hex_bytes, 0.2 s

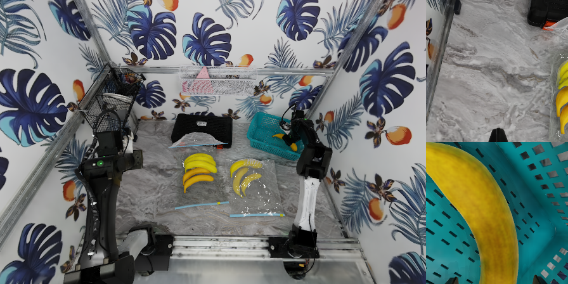R 493 830 681, 25 92 31, 85 -36 39, 58. L -298 590 386, -8 77 63, 99 0 12, 0. Camera 878, 1 78 63, 100 -2 0

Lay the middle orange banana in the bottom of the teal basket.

8608986C67A6875811602800800800800800800FFF
